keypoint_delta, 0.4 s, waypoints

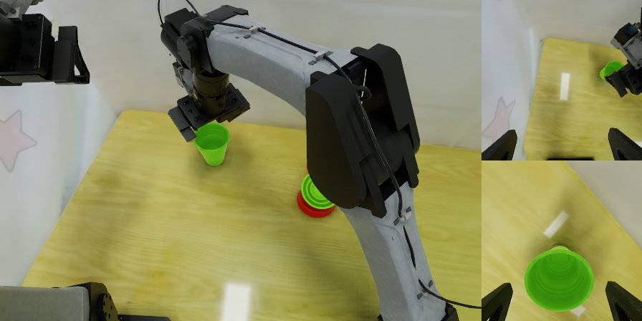R -75 489 427, -13 97 19, 82 0 57, 92. L -262 279 336, 3 89 45, 100 -3 -2, 92. Camera 594, -2 82 57, 100 2 0

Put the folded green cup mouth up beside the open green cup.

R543456471494499518518498495 L500500500
